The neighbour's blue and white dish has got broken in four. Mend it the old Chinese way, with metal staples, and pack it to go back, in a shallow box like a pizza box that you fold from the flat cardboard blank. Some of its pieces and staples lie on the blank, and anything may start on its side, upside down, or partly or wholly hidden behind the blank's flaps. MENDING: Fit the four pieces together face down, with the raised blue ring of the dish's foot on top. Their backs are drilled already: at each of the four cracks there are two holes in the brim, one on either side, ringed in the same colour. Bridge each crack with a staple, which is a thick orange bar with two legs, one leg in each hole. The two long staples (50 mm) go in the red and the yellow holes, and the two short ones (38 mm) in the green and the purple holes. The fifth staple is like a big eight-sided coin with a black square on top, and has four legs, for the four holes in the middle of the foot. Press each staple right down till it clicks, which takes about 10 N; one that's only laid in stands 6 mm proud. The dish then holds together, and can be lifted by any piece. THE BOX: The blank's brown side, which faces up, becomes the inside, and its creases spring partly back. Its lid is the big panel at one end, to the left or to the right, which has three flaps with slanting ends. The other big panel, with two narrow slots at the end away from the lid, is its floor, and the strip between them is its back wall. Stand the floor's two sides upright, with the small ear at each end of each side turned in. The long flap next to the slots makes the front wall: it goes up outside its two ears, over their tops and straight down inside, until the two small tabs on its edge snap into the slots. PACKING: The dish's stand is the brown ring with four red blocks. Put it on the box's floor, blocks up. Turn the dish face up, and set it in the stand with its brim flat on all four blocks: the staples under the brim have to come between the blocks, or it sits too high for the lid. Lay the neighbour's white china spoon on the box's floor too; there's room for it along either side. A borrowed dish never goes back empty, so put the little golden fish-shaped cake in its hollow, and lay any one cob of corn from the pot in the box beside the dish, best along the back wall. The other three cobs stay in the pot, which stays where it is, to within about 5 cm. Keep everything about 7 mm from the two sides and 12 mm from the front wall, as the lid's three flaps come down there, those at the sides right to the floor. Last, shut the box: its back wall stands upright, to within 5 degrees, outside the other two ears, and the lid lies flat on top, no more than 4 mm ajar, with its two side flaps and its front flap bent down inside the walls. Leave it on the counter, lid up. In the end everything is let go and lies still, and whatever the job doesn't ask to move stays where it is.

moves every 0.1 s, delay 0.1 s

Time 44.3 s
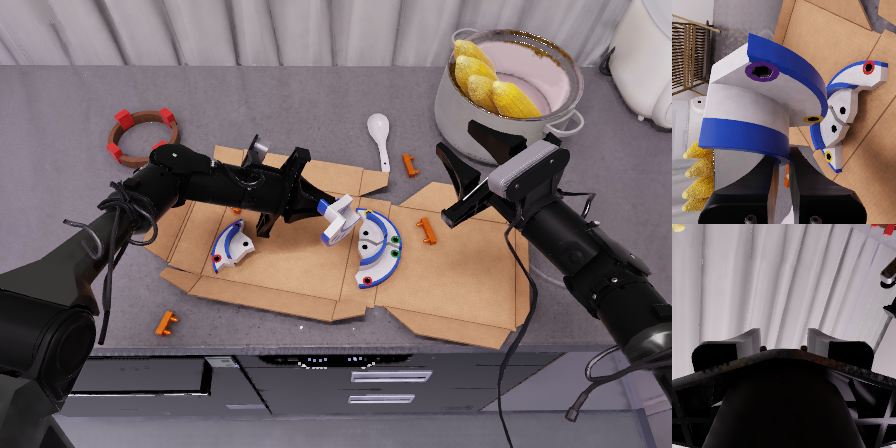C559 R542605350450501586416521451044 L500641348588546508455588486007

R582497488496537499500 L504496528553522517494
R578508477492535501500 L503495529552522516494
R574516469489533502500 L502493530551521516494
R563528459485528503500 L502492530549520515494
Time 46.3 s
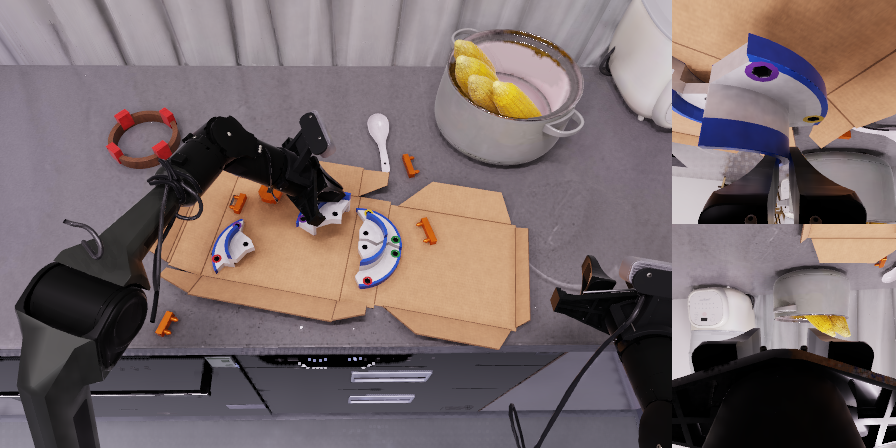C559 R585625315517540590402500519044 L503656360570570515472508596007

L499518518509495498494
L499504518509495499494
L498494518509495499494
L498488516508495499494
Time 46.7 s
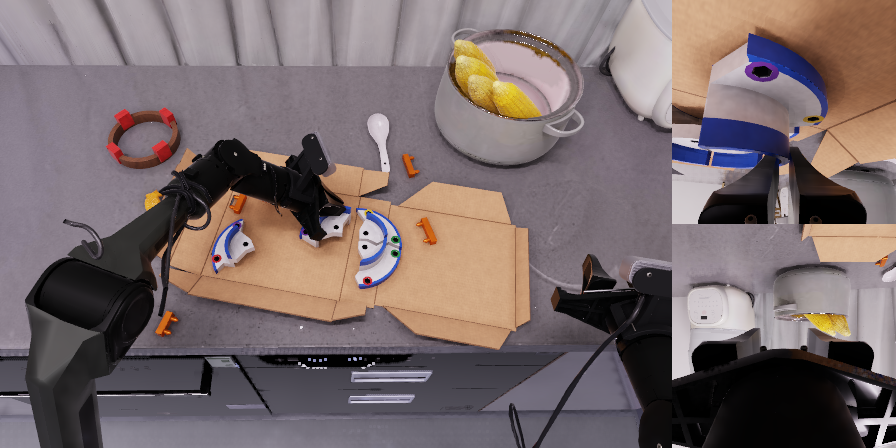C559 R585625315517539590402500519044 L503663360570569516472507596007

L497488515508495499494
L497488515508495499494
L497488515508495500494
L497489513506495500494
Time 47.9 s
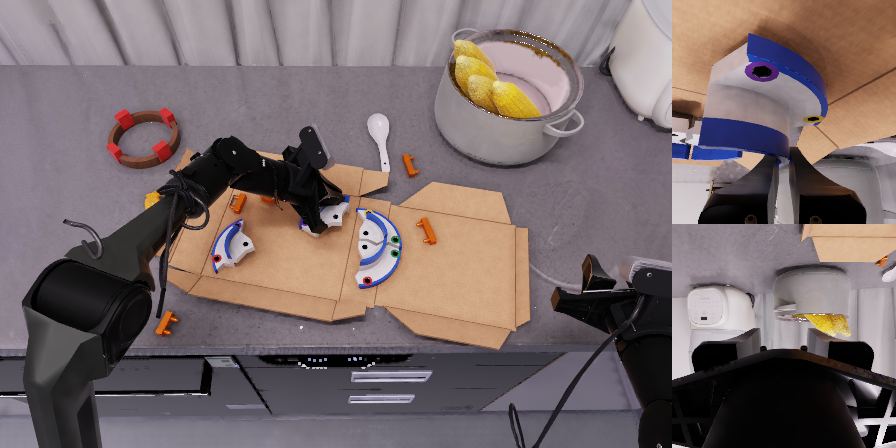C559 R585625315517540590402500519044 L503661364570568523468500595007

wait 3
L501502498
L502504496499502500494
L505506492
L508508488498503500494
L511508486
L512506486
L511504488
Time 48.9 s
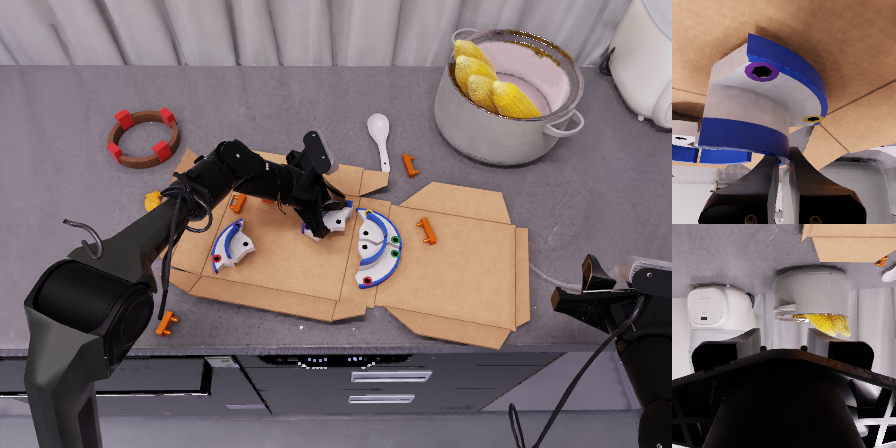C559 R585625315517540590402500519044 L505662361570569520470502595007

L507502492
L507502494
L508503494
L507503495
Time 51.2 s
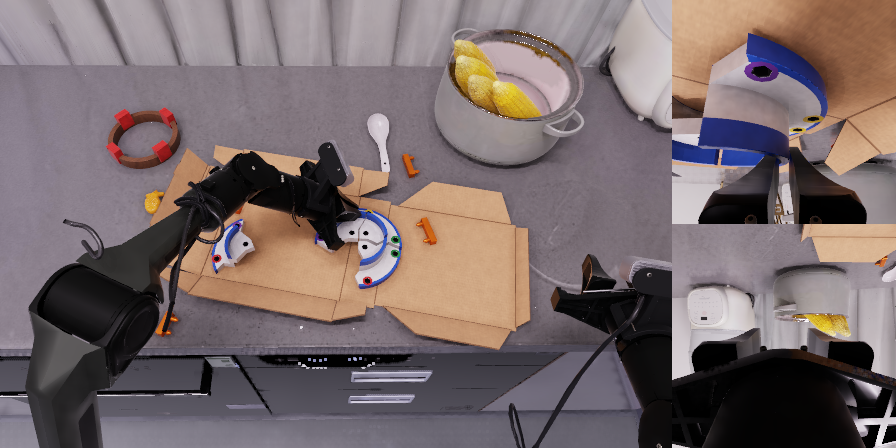C559 R585625315517540590402500519044 L510663358570568520470502595007

L500502500
hold
hold
hold
R491474514501496501487 L500501500501501500514
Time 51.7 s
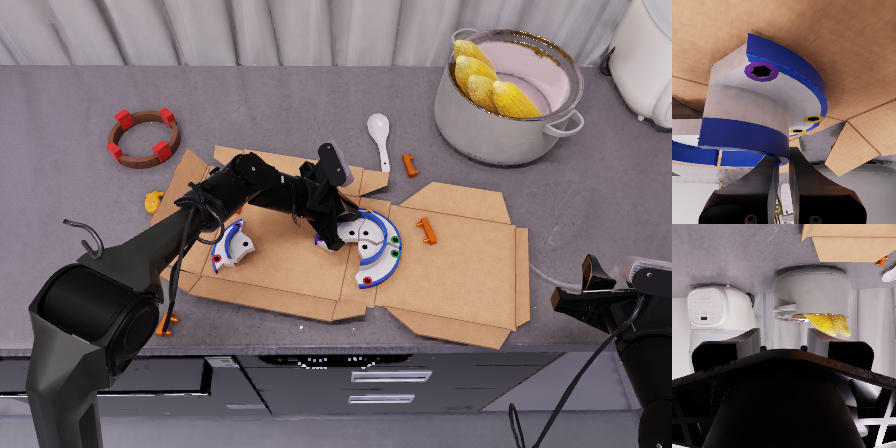C559 R585625315517540590402500519044 L510663358570568520470502595007

R482447527503492503487 L500501500501501500510
R466449544497488506493 L499499501500500500507
R454465553490486507500 L496498501
R445488554484487506500 L492487500
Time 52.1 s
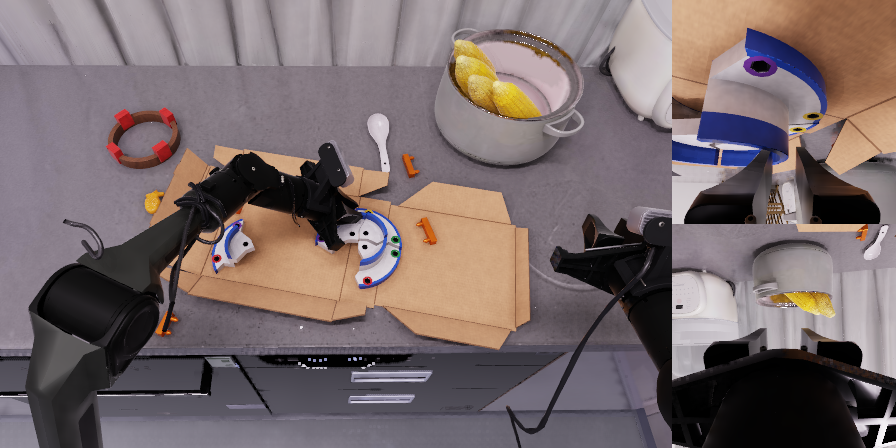C559 R578612325507540591401494510032 L510663358571568521471501596017

R441498552483489504500 L488476499
R437502546485492502500 L476458503503494500500
R436502541487493501500 L465445508506489500500
R434504534490495499500 L454436511508483500500
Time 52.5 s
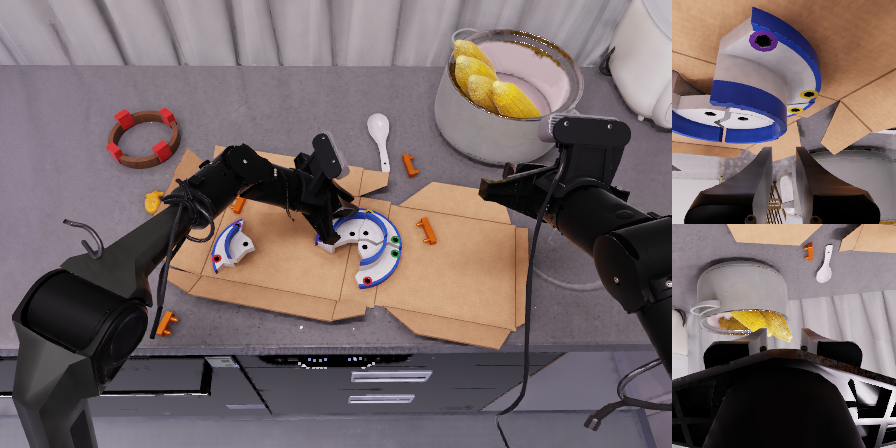C559 R557614344492558581401488498032 L507654358570567524468500595017

R433505528491496498500 L447435512508480499500
R431507520494498497500 L443437510509478499500
R432506515495499496500 L440438510510477498500
R433506509498500496500 L438440507511475497500
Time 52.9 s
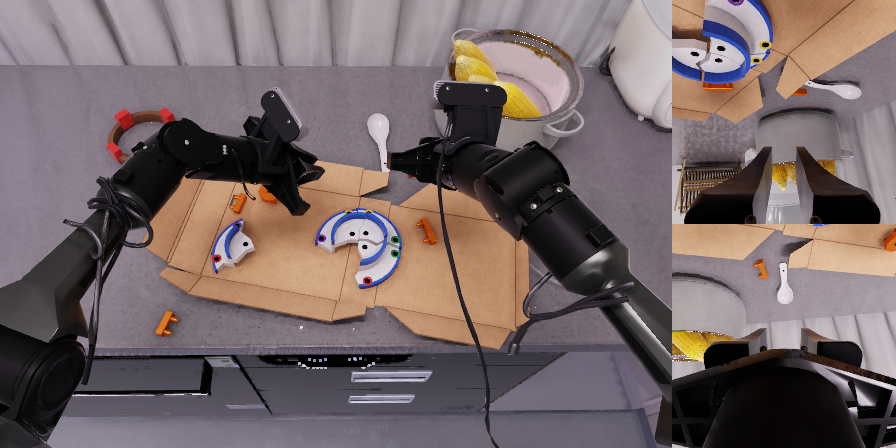C559 R531621355487569572401488494032 L492631359565563543451491587017

R435505504499500495500 L436441504511474496500
R437504497501501496500 L433445499511473496500
R438503493502501496500 L430447496511472495500
R440502487504502496500 L427456490510470495500
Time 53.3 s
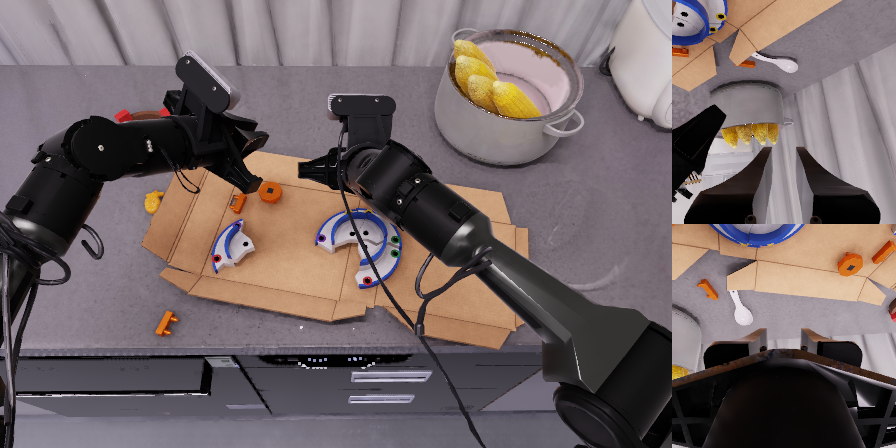C559 R503632358487573567401490491032 L473610356555554564431485571017

R443500483506503496500 L424462486510468494500
R449499478507503496500 L422477479509467494500
R454497476508504496500 L421487475508466493500
R463493475509504497500 L424505471506467493500
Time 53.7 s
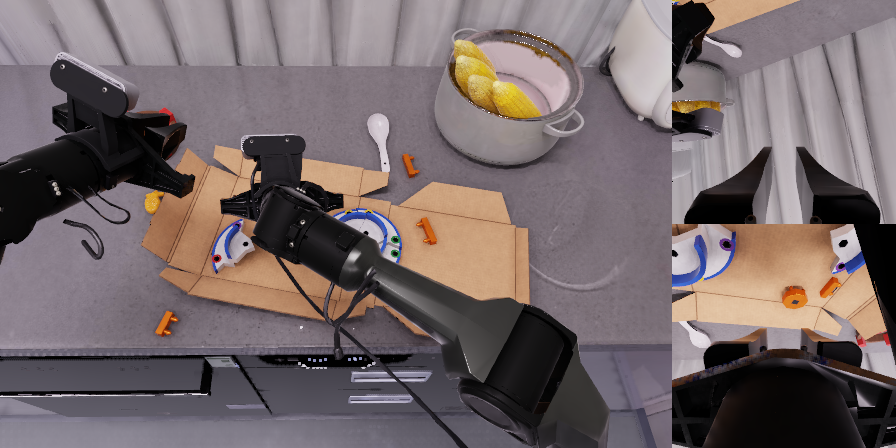C559 R475646351488574566401493489032 L448597342532544584410487541017

R469490475509505497500 L427518469504468494500
R478485477509505498500 L434533468503470495500
R484480479510505498500 L439542469502471496500
R492476484510505498500 L446550469502473496500
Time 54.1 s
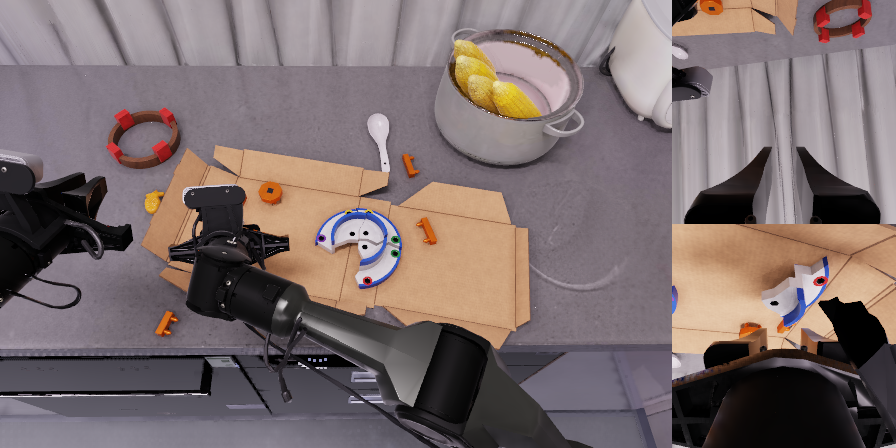C559 R459657341489574567401496488032 L428606325508542590401495511017

R497472487510505498500 L450554470501474497500
R504469491510505498500 L459548476502479498500
R509466493510506498500 L465541483502482500500
R514462498509506498500 L477522497502489503500
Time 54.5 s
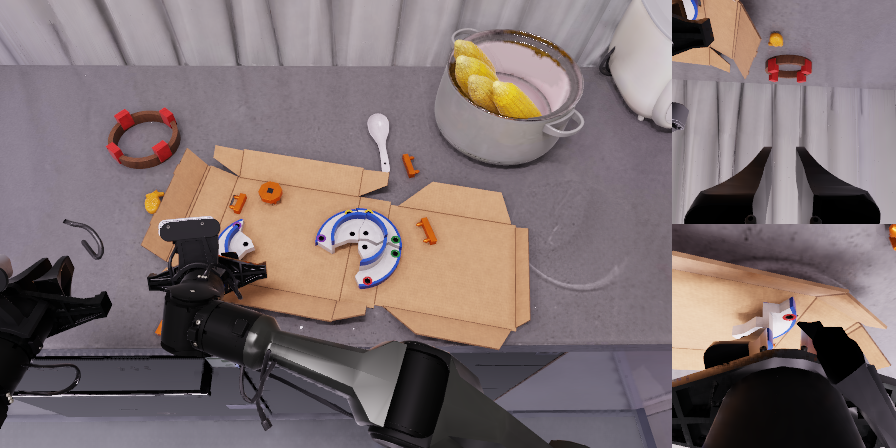C559 R453664335489573568401497487032 L417623310489543590401503486017

R517459501509506498500 L484508507502494504500
R519455504509505498500 L488499514501497505500
R520453505509505499500 L492497515501499506500
R520452505509505499500 L492497516501499506500
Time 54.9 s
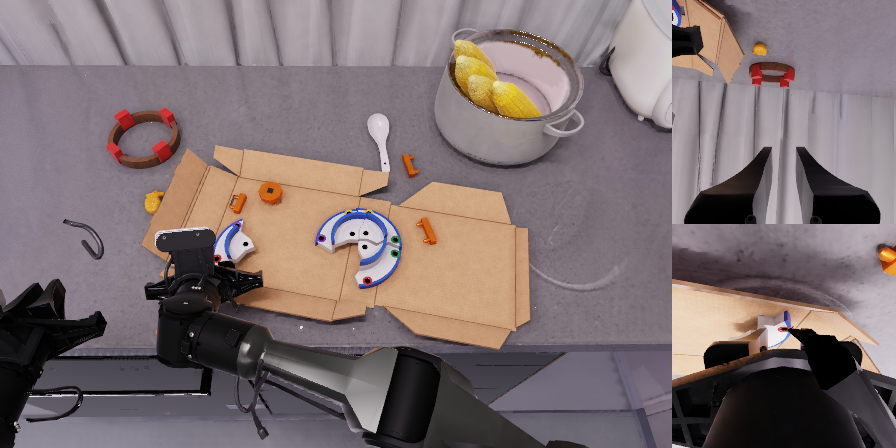C559 R453665334490573568401498488032 L415625308485541590402505481017

R520452505509505499500 L492497516501499506500
R520452505508505499500 L494499514500500505500
R520453505508505499500 L496500511500500503500
R518457504508504499500 L498500507
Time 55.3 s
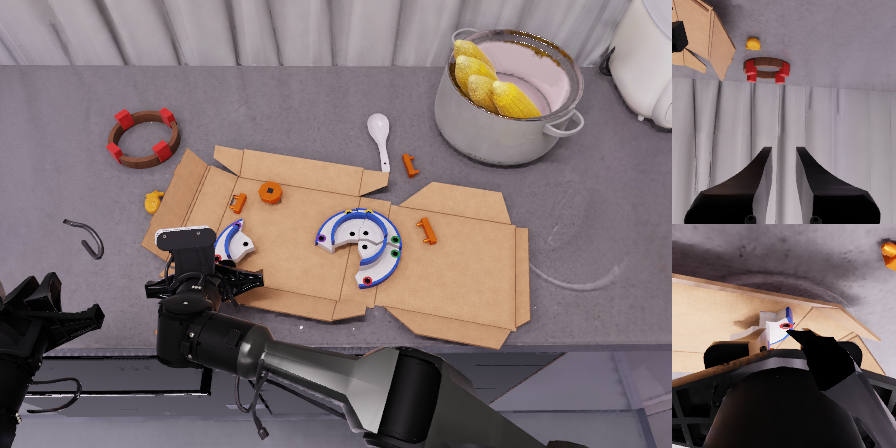C559 R454662334491571570401499489032 L413625310483540590402501481017

R514465504506504499500 L499499504
R510478502504503499500
R506491501
R501496500
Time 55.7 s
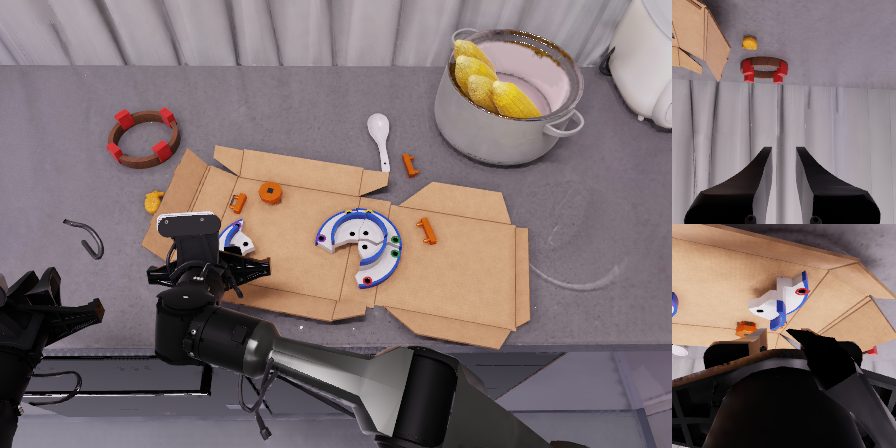C559 R458654336495567574400500493032 L412625311481540590402500480017

hold
hold
hold
hold
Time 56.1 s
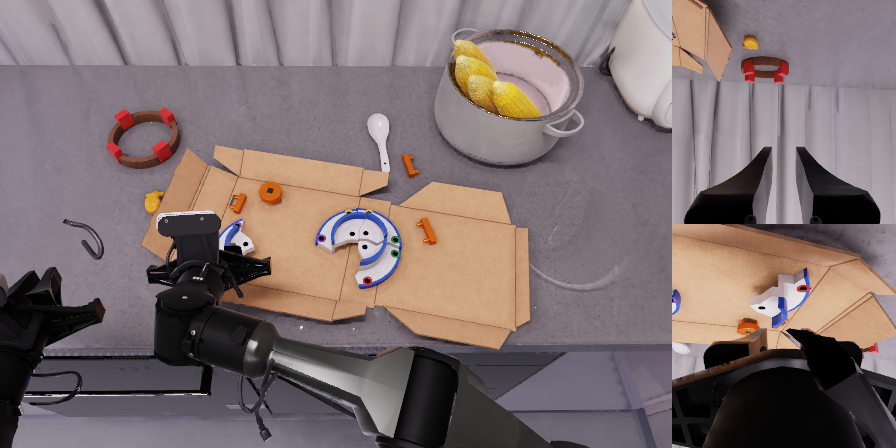C559 R458653336495567574400500493032 L412625311482540590402500480017

hold
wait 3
R498500508500499502500
R496499516501499503500
R496507520501499502500
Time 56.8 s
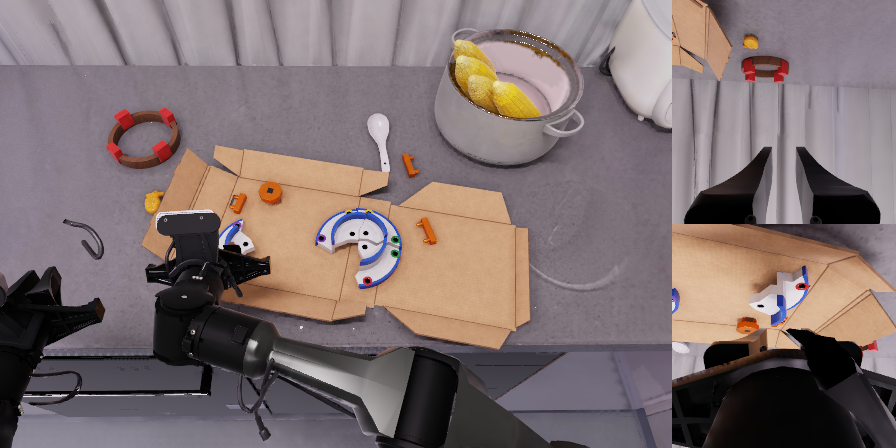C559 R457653336494567574400499493032 L412625311482540590402500480017

R499515523500499500500
R501519521
R501516516
R500512512
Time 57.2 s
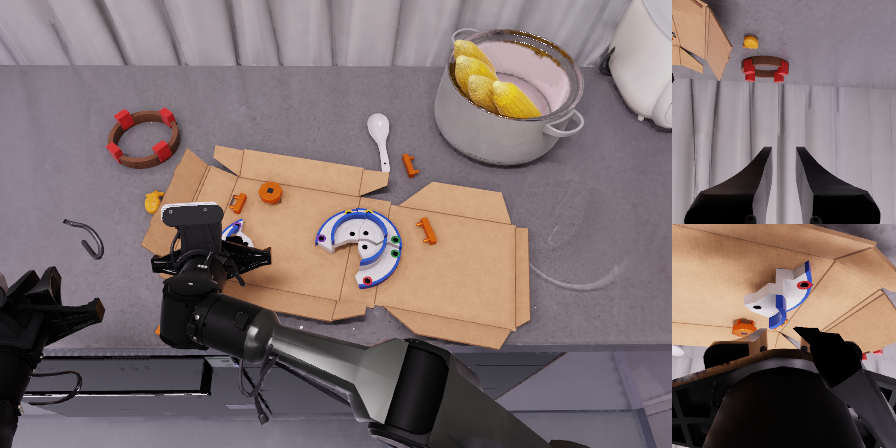C559 R457657342494567574400499492032 L412624311482540590402500480017

R499511509499499500500
R500513507
R501513507
R500511507
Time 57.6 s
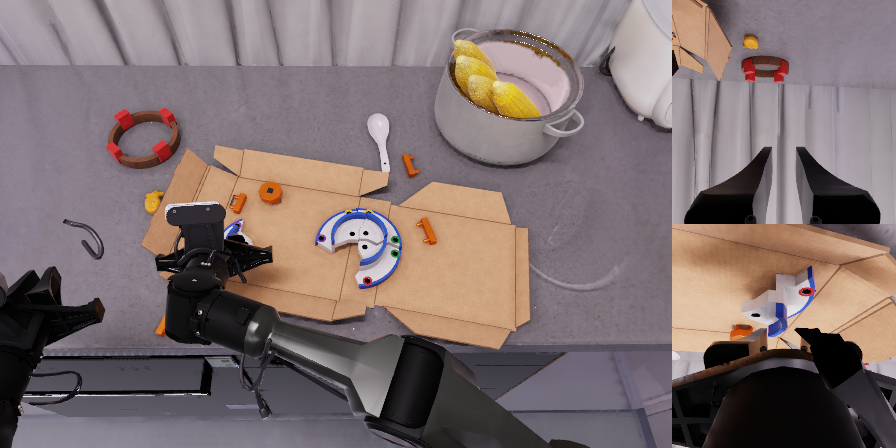C559 R457660343494567574400500492032 L412624311482540590402500480017

R500508506
R501509506
R501510506
R501508505
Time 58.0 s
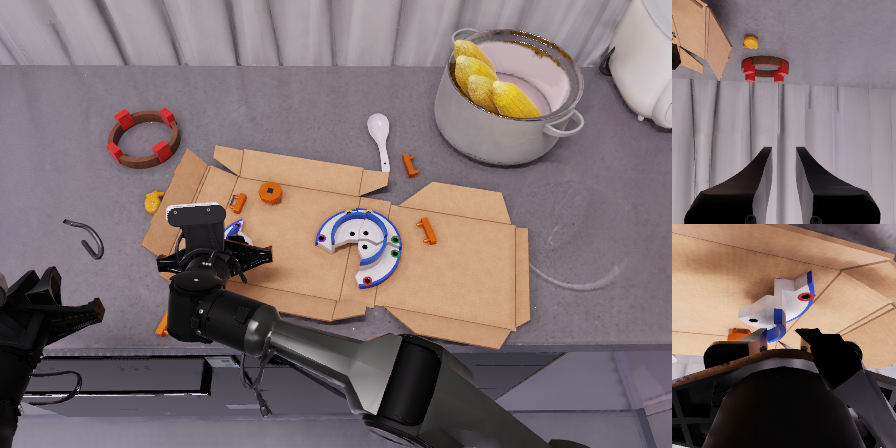C559 R456662344493567574400500491032 L412624311482540590402500480017

R502507504
R502505504
R502504504
R501502504
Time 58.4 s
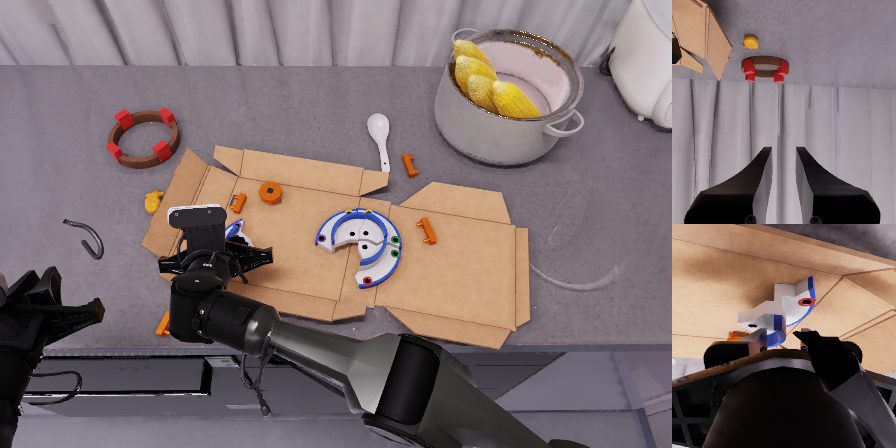C559 R456663345494567574400500491032 L412624311482540590402500480017

R502502504
R502502503
R501502501
hold
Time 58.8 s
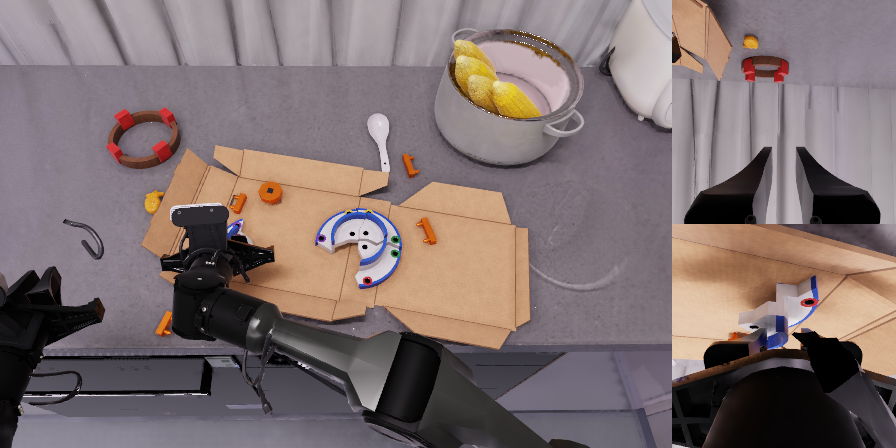C559 R457664346494567574400500491032 L412624311482540590402500480017

hold
hold
R500499500500500500469
R500499500500500500469
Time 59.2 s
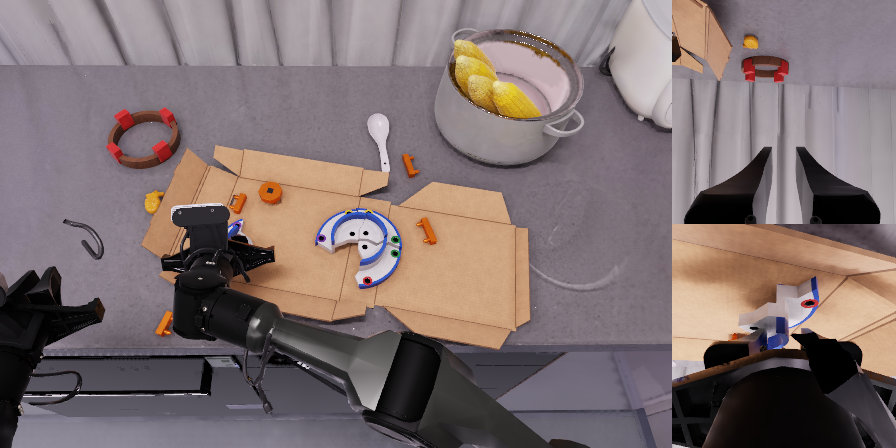C559 R457664346493567574400500491025 L412624311482540590402500480017

R500499500500500500483
R500500500500500500493
R500500500500500500493
R500500500500500500493
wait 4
R500492500
R500485500
R506479500495494497493
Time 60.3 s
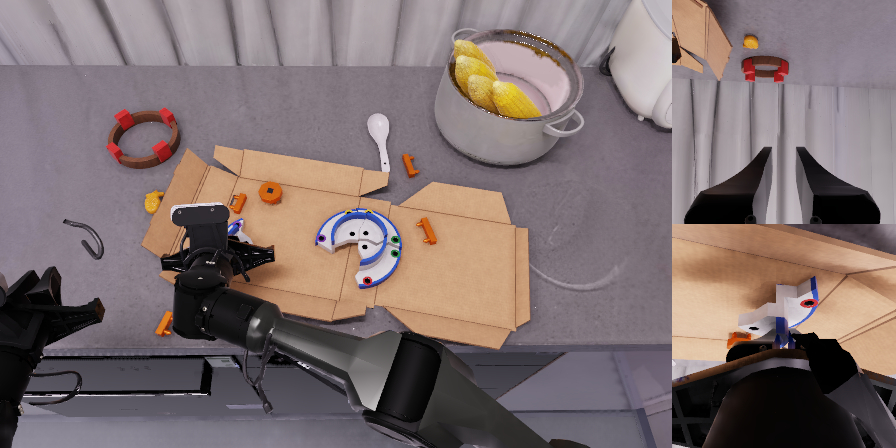C559 R457663346493567574400500491008 L412624311482540590402500480017

R512477500490487494493
R522476498484475492493
R529476496481466492493
R531477489483458496493
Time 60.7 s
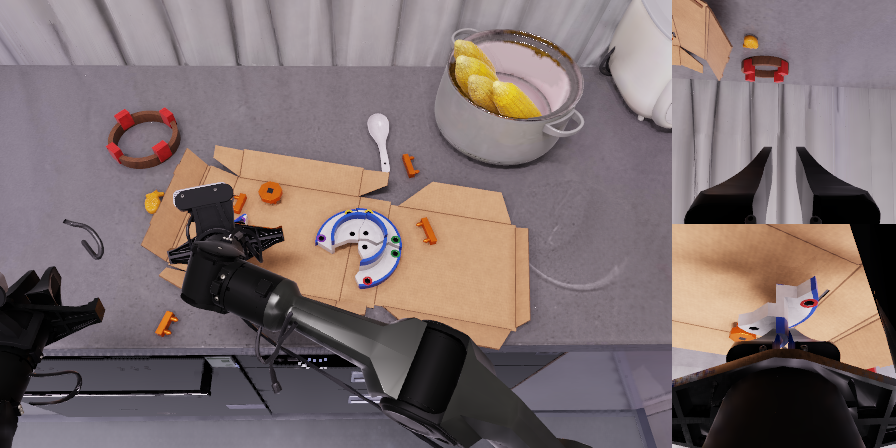C559 R462657346488577563403505475008 L412624311482540590402500480017

R529476484486455501493
R527476478492456507493
R525475475496458512493
R525477475502464517493
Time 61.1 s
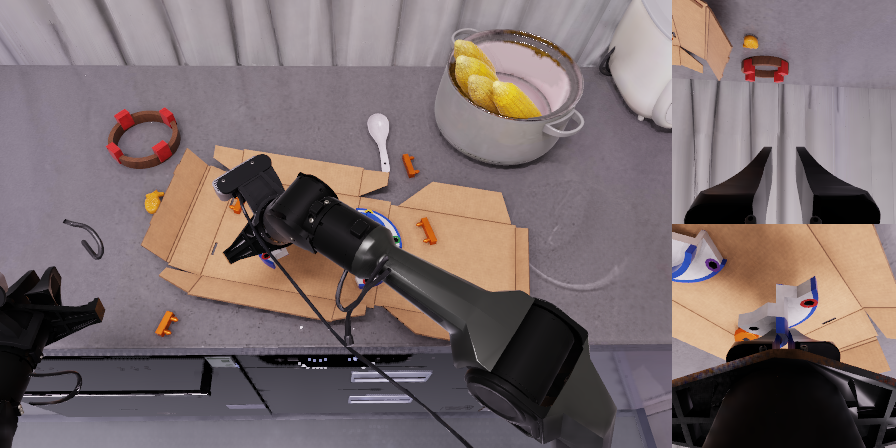C559 R479649341465587536429501430008 L412624311482540590402500480017

R526480477506469520493
R524485482509477520493
R522489487510484520493
R516492494509492517493
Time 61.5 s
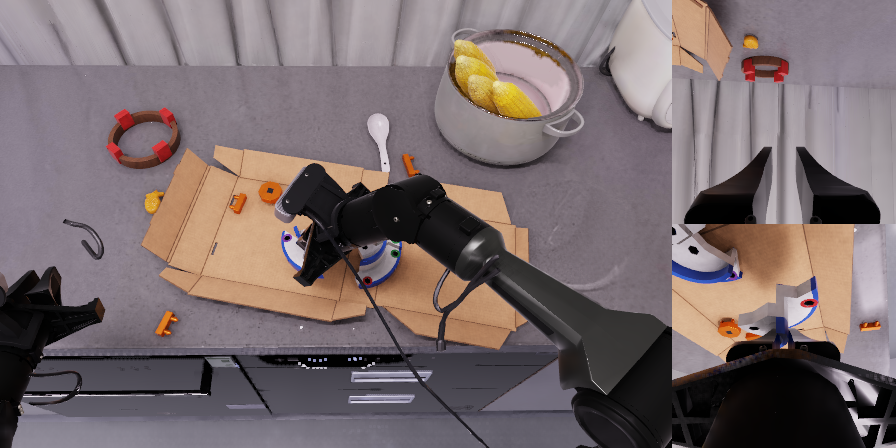C559 R491645334446580527454499411008 L412624311482540590402500480017

R513495498507498515493
R505496502503502513493
R499498504500503511493
R493499506498504510493
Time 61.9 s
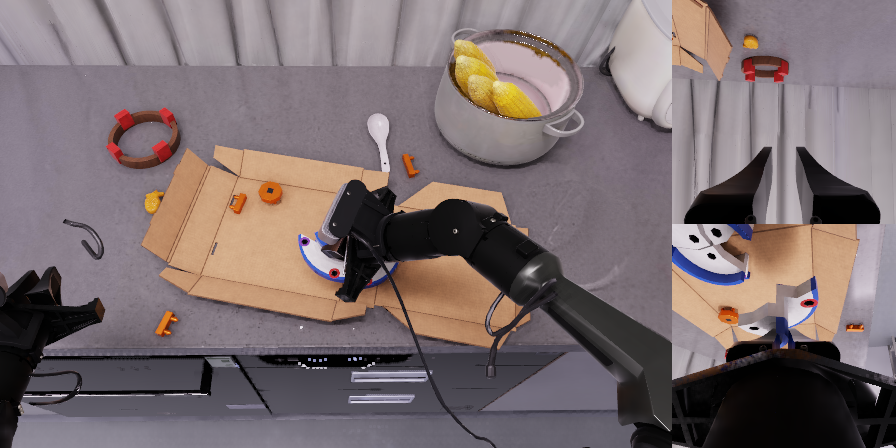C559 R498643331437571529463505407008 L412624311482540590402500480017

R491500506496504509493
R489511505495505508493
R488521504495504508493
R488534504495504508493
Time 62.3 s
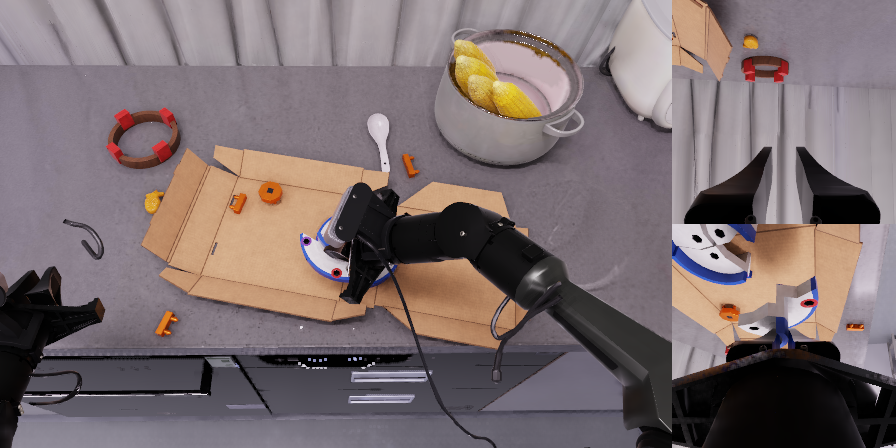C559 R499644331435570531463507407008 L412625311482540590402500480017

R487543505494504507493
R488542506494505507493
R489538506493506506493
R491524505493506506493
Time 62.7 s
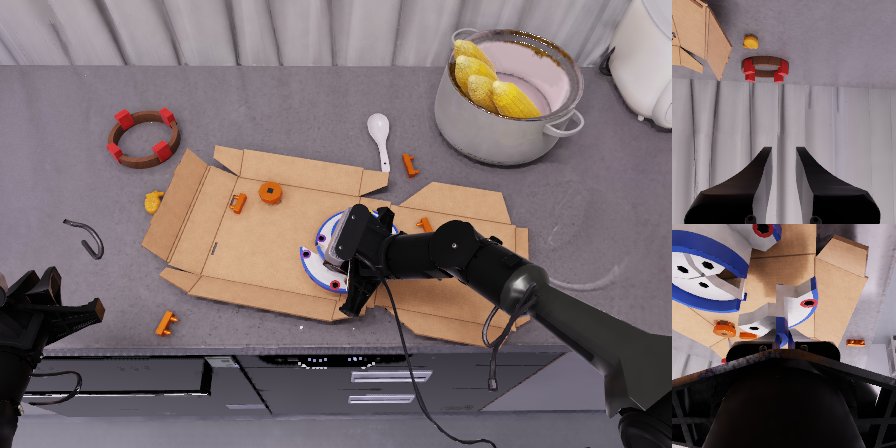C559 R498655331434569531464507407008 L412625311482540590402500480017

R492514505493506506493
R492508503493505506493
R491507501493505506493
R491508501492505506493
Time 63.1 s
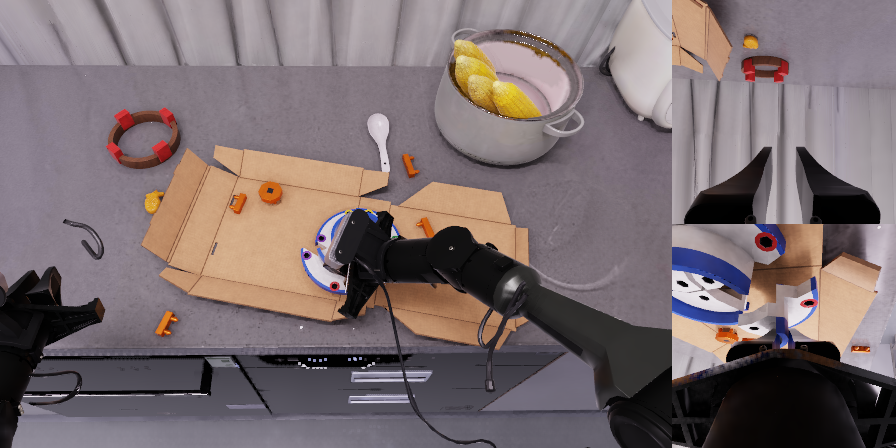C559 R498658332434568532463508407008 L412625311482540590402500480017

R491507501492504506493
R491507500492504506493
R491504500493504506493
R493500501495504505493
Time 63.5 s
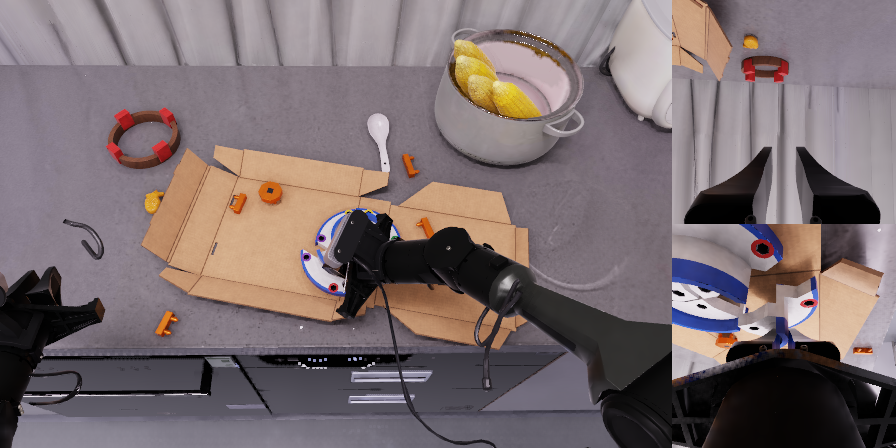C559 R498661333434568531460504408008 L412625311482540590402500480017

R495498501497502504493
R497497501499501503493
R498497500
R498498499
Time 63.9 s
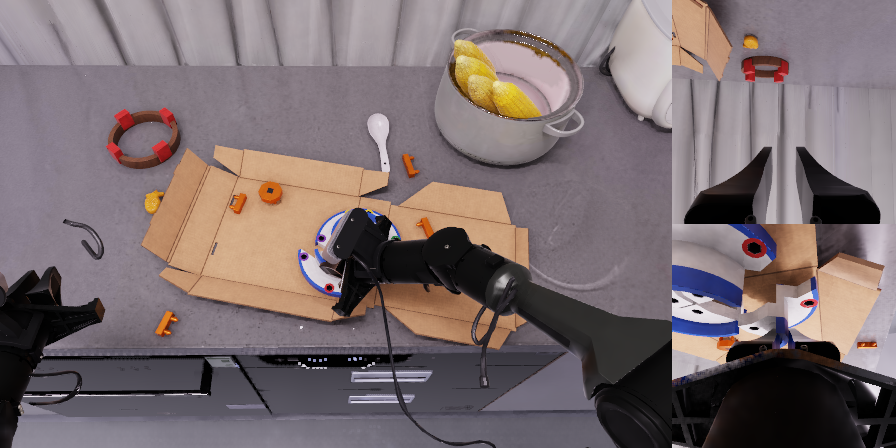C559 R497661333433567531458500409008 L412625311482540590402500480017

hold
hold
hold
R501502499
R503505499499498499493
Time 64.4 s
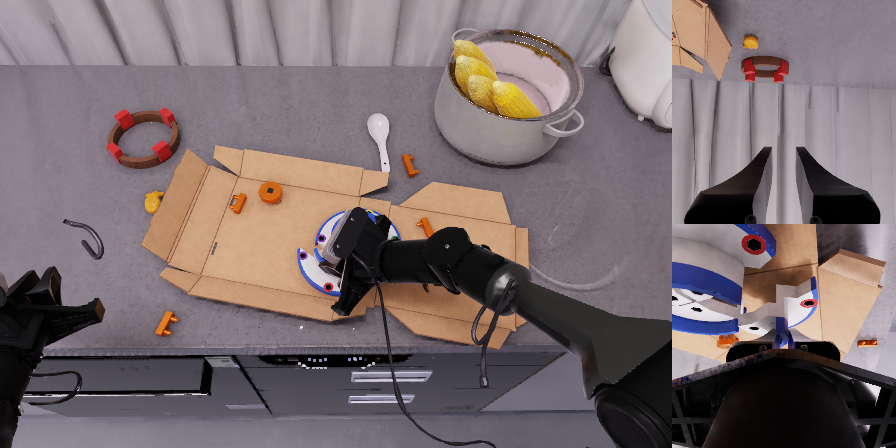C559 R497660333432566532458500409008 L412625311482540590402500480017

R506506501
R509507504499497500493
R512506507
R512504508
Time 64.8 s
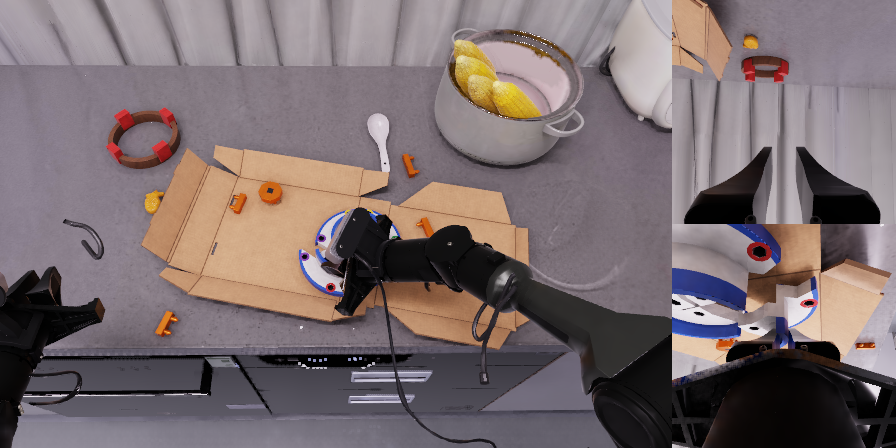C559 R498662334432567530460500408008 L412625311482540590402500480017

R510502507
R506501505
R505500504
R505499505
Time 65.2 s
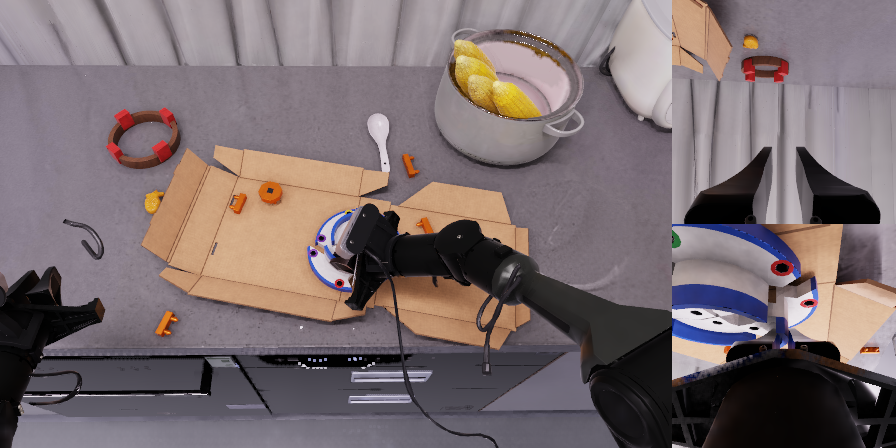C559 R501663336432567530460500408008 L412625311482540590402500480017

R505499504
R505500504
R506502502
R504502501
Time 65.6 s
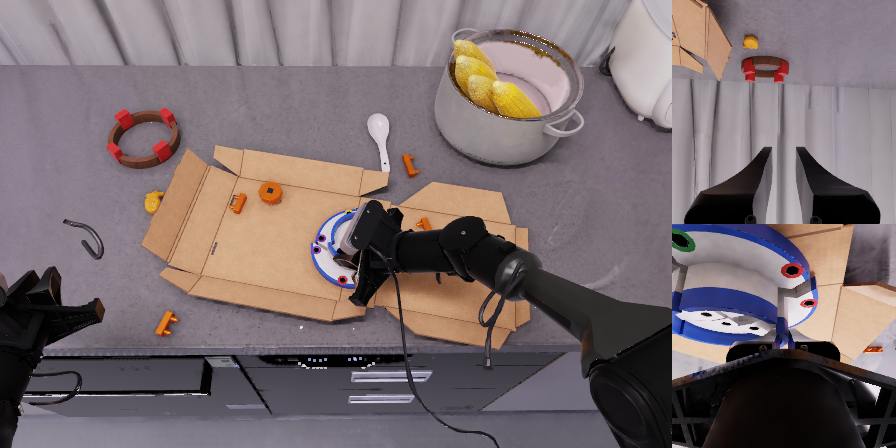C559 R503663337432567530460500408008 L412625311482540590402500480017

R503501500
hold
hold
hold
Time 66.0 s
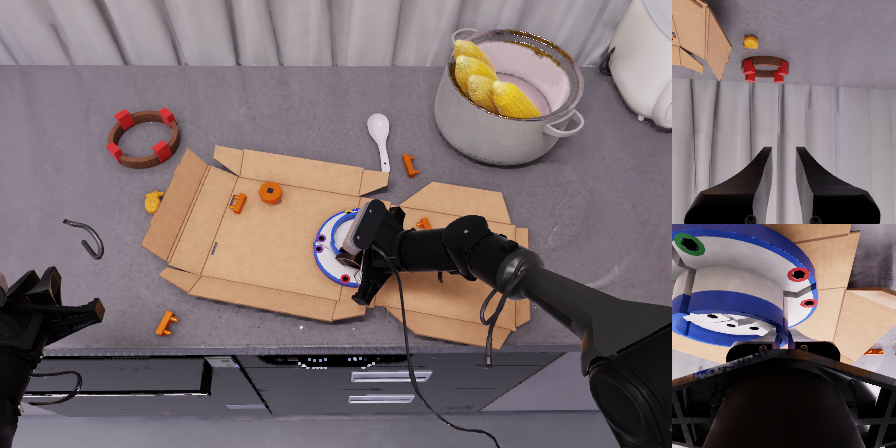C559 R503663338432567530461501408008 L412625311482540590402500480017

hold
hold
hold
hold
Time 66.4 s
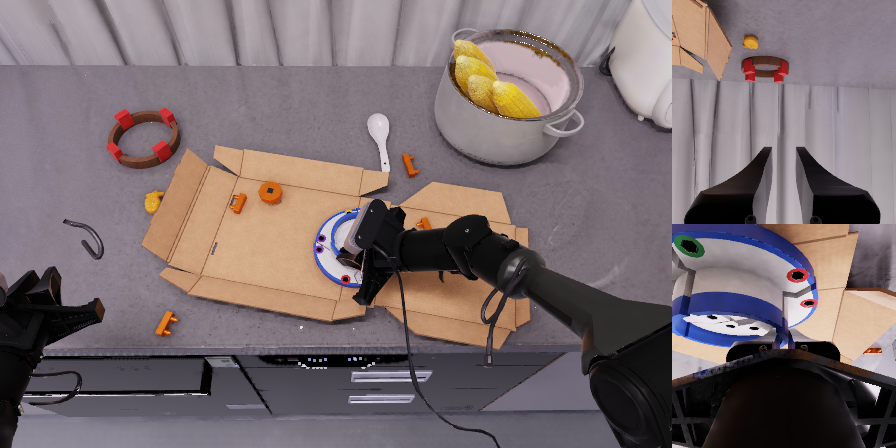C559 R503663338432567529461500408008 L412625311482540590402500480017

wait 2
R501501501
R501502501499500499493
R501503502
R501502501
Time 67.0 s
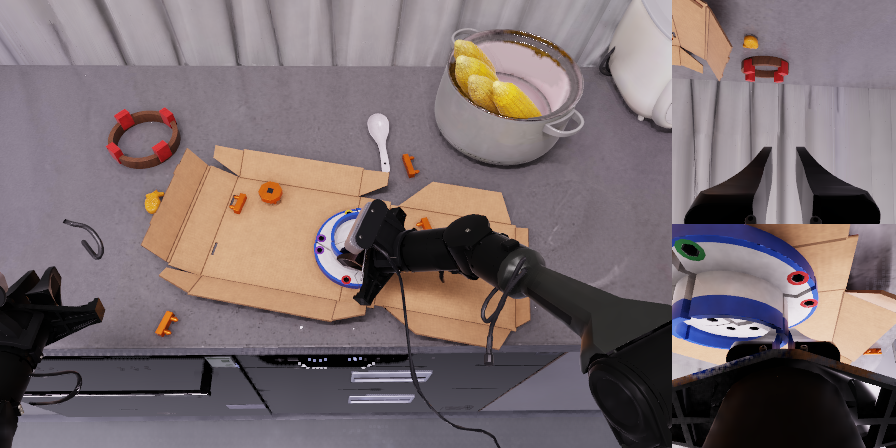C559 R504664338432567528461499408008 L412625311482540590402500480017

R501501502
R500501502
R500501501
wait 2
R500499503
R499497505501501500493
R500499504
R501501503
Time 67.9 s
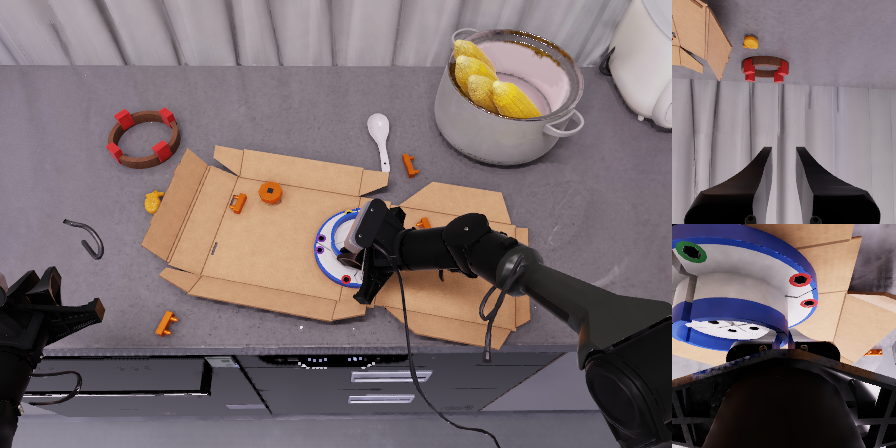C559 R504664338432567528461499408008 L412625311482540590402500480017

R501500502
R501500502
R501500502
R501500502
